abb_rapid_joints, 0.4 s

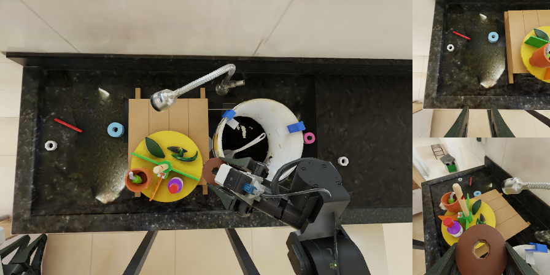R joints 6 98 78 -28 -47 -38, 420 -62 273, 37 78 -51, 90 -44 -2, 57. L joints 22 68 62 -51 12 19, 288 310 261, 57 1 -82, 0 -100 -1, 30. Camera 459 -10 692, 8 -7 -99, -1 -100 6
T_ROB_R: MoveAbsJ [5.9,98.5,77.9,-27.8,-47.2,-38.4], vmax, fine, tool0;
T_ROB_R: g_MoveTo 57.0;
T_ROB_L: MoveAbsJ [22.3,67.6,61.7,-51.5,11.9,18.7], vmax, fine, tool0;
T_ROB_L: g_MoveTo 30.0;

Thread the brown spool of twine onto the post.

T_ROB_R: MoveAbsJ [12.8,101.6,87.0,-31.7,-45.0,-35.8], vmax, fine, tool0;
T_ROB_R: g_MoveTo 15.7;
T_ROB_L: g_MoveTo 29.3;
